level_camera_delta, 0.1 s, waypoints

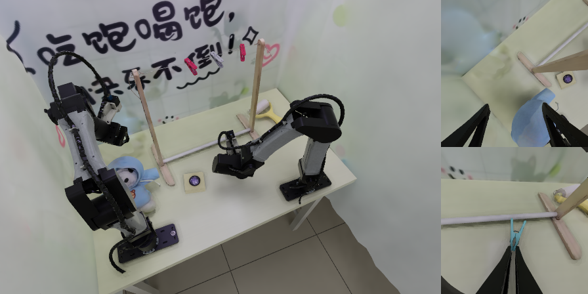R 43 827 580, -17 52 84, 96 -10 26, 9. L -349 638 502, 9 90 42, 97 2 -25, 79. Camera 878, 0 81 58, 100 0 0

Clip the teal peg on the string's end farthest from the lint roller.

R495518486496495503497 L500500500500501500501
